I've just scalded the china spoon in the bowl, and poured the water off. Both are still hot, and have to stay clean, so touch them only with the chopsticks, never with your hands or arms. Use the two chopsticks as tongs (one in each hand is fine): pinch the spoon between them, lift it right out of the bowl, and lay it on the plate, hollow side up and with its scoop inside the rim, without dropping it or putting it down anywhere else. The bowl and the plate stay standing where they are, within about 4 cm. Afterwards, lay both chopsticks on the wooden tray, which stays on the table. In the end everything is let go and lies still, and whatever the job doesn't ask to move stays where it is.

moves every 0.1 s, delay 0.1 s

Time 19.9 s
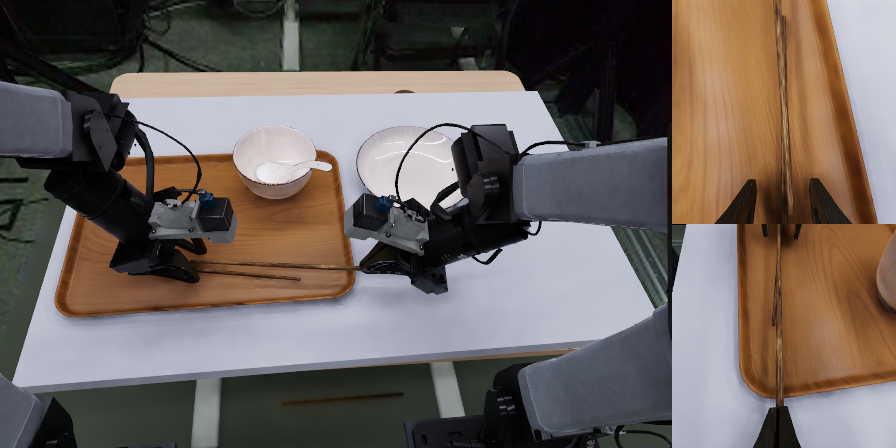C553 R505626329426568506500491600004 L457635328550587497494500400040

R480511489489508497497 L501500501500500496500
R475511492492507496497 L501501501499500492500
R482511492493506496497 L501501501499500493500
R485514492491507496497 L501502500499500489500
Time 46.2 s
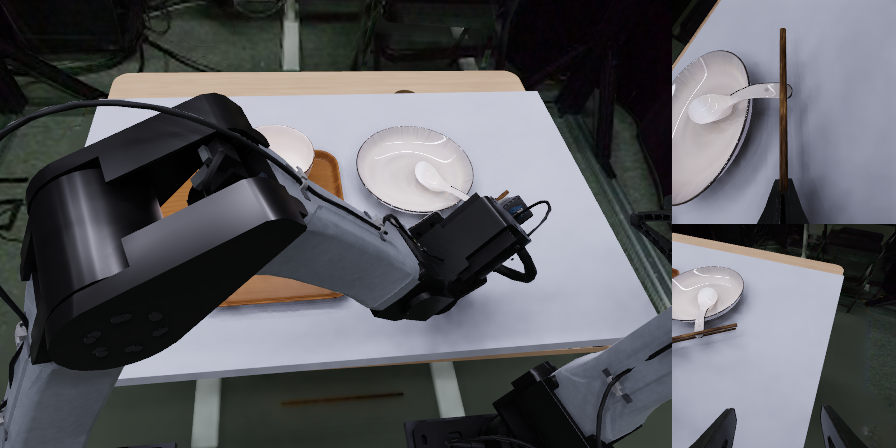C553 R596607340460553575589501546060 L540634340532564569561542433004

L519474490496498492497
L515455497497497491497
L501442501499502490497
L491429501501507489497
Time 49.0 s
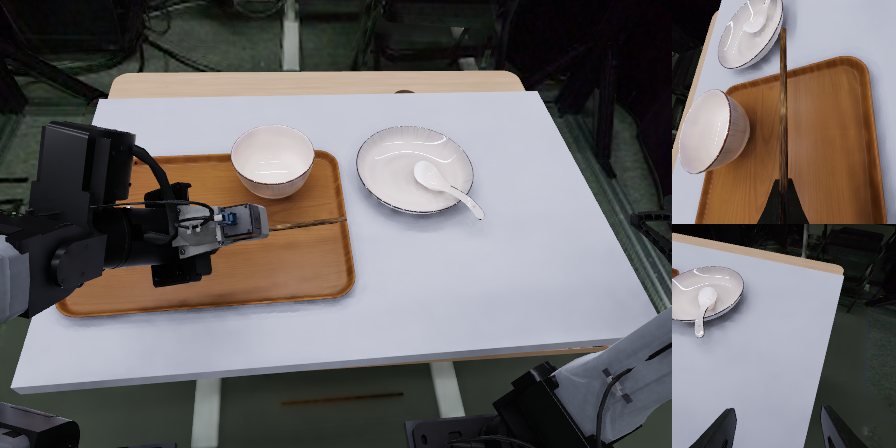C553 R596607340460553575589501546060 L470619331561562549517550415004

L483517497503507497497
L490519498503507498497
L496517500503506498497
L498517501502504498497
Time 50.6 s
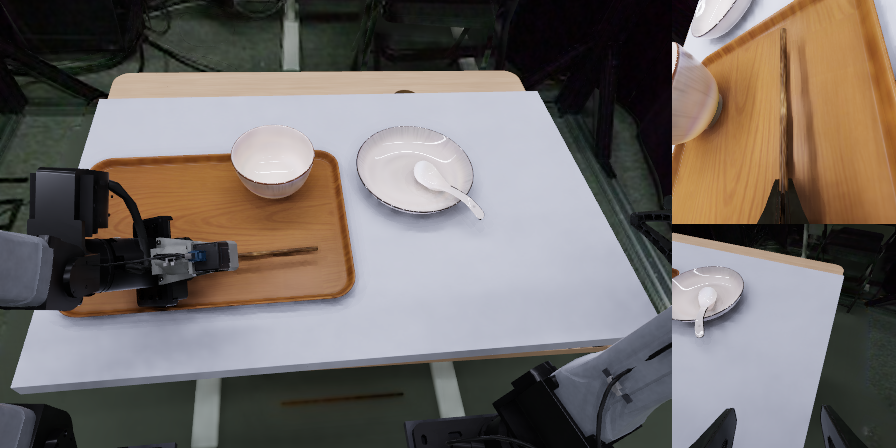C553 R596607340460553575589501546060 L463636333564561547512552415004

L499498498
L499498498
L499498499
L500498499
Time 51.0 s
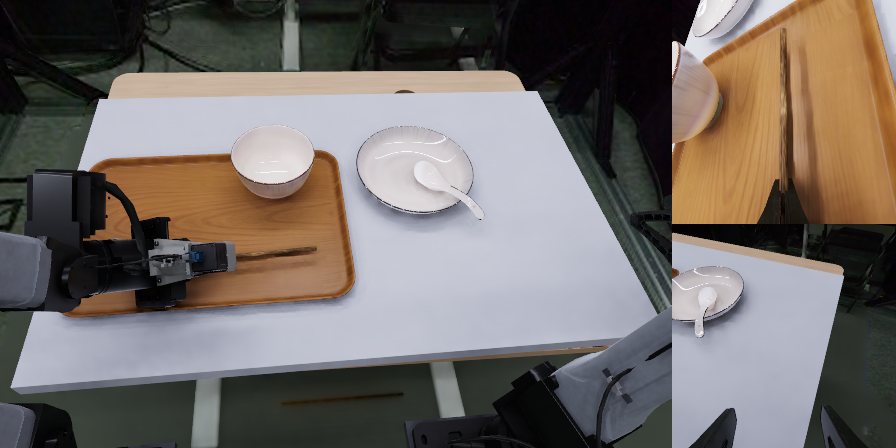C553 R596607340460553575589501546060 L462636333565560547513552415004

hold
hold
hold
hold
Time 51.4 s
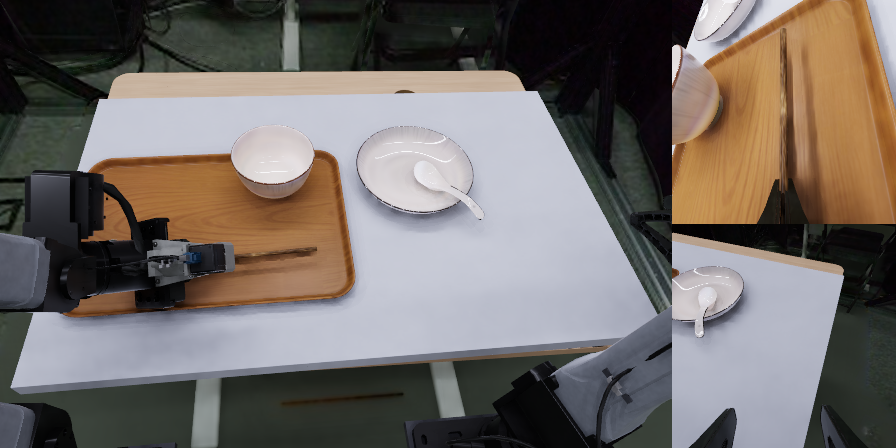C553 R596607340460553575589501546060 L463635333566559546513552415004

hold
L500498501501500501523
L500496501501500501523
L499494501501500500516
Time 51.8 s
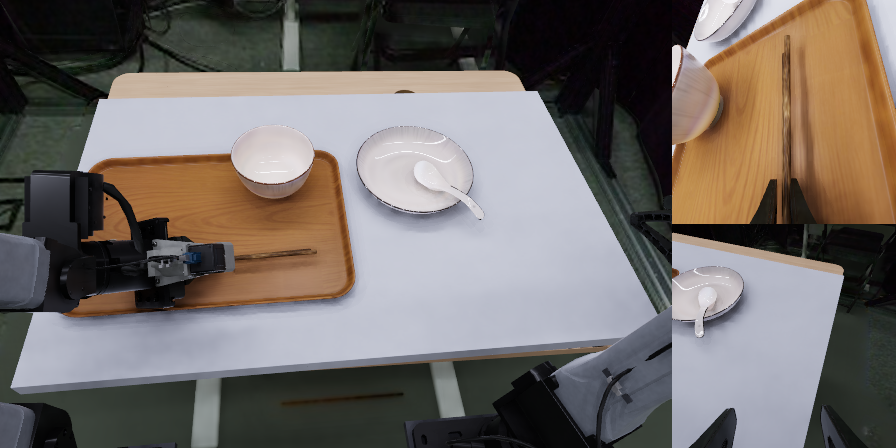C553 R596607340460553575589501546060 L463635333566558547513553416025

L499494499
L499490500
L499485502
L497474503
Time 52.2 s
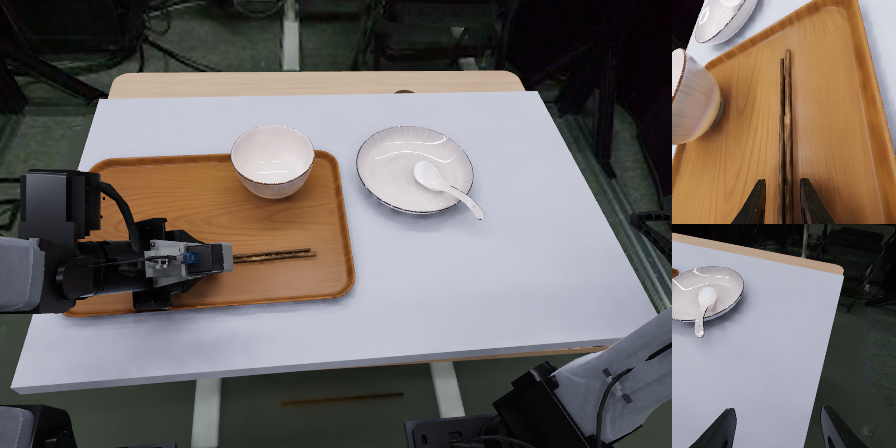C553 R596607340460553575589501546060 L463634331566560545513550415026

L495464505503500501500
L490448506506500501500
L486439505507501501500
L485435503508501501500
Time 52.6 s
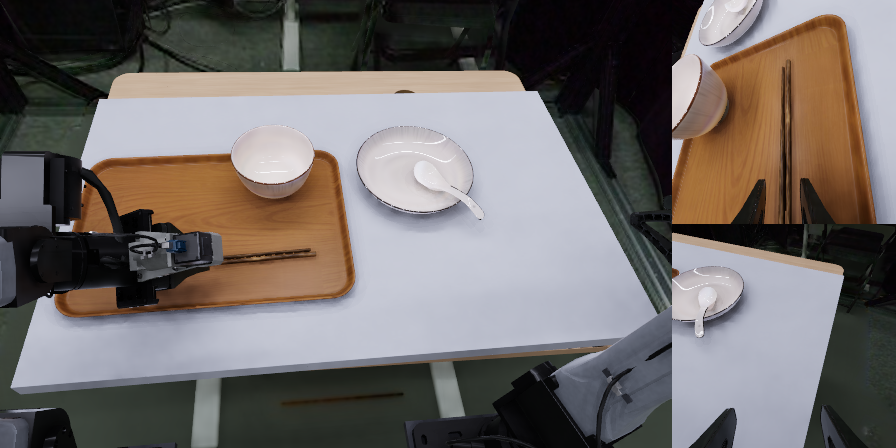C553 R596607340460553575589501546060 L460626328565562543514546412026

L485434503510502501500
L488443502509503501500
L490452502509503501500
L495468503508503502500
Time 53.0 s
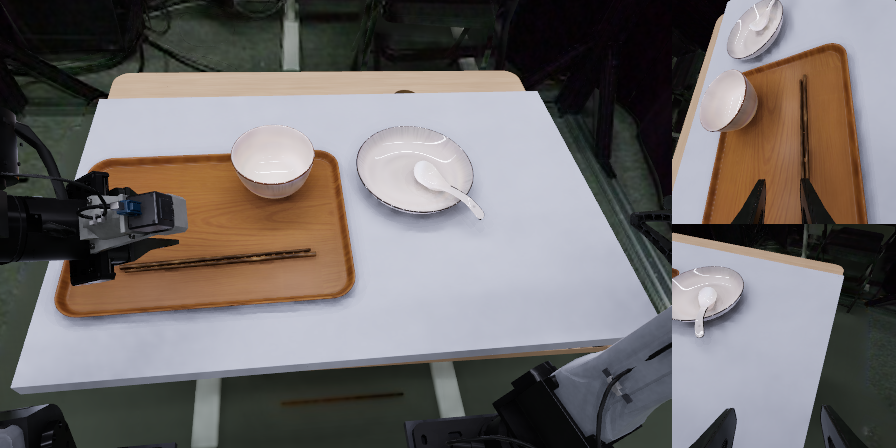C553 R596607340460553575589501546060 L455609326565561545515547413026

L498478504507503502500
L500485504505502501500
L499488504504501501500
L499488504
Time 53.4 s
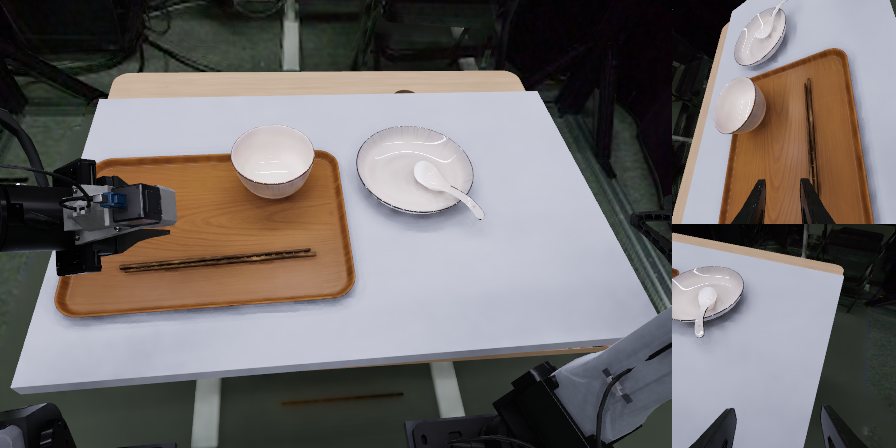C553 R596607340460553575589501546060 L454606326566560546513551415026

L499488504
L500490503
L500494502
L500498501
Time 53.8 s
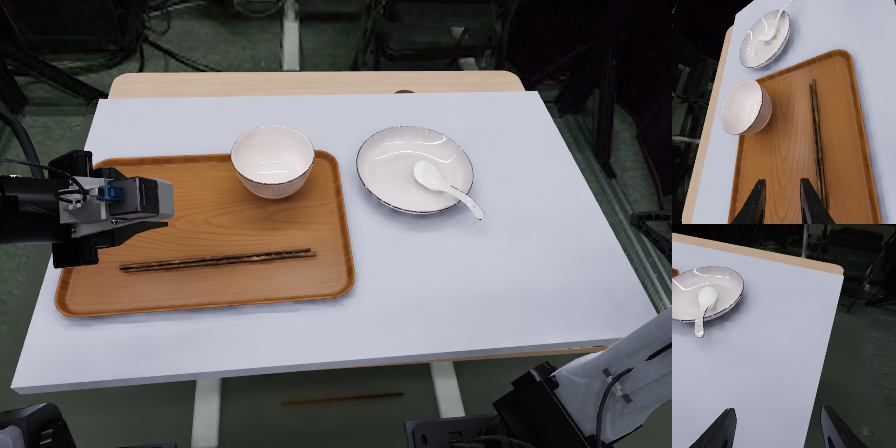C553 R596607340460553575589501546060 L454603327565559547512553416026

hold
hold
hold
hold
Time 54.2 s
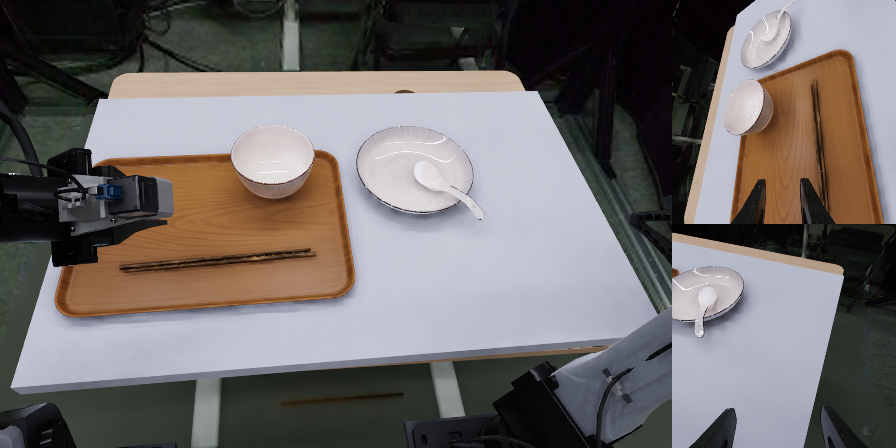C553 R596607340460553575589501546060 L454603327565559547512553416026

hold
hold
hold
hold
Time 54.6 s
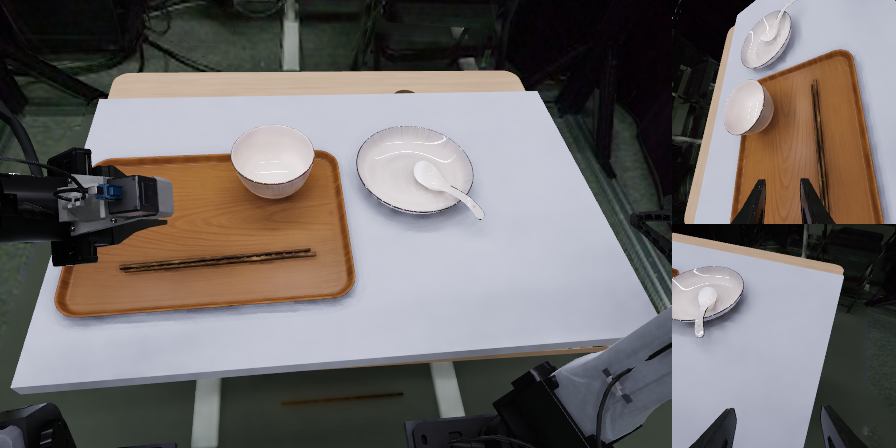C553 R596607340460553575589501546060 L454603327565559547512553416026

hold
hold
hold
hold
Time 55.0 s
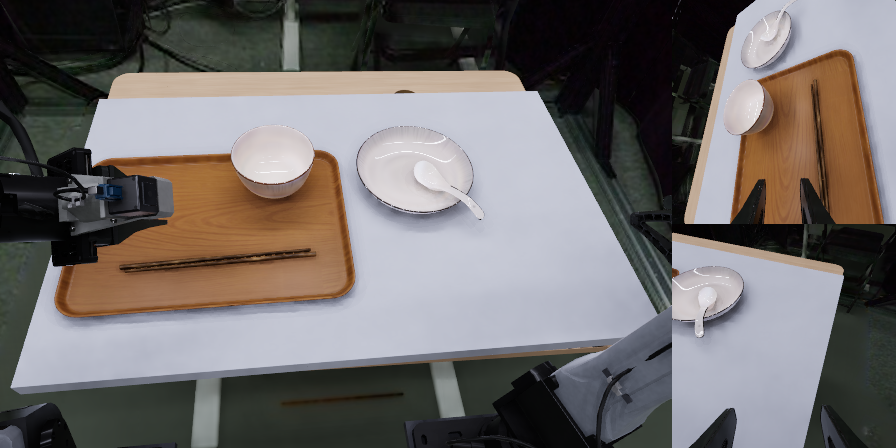C553 R596607340460553575589501546060 L454603327565559547512553416026

done
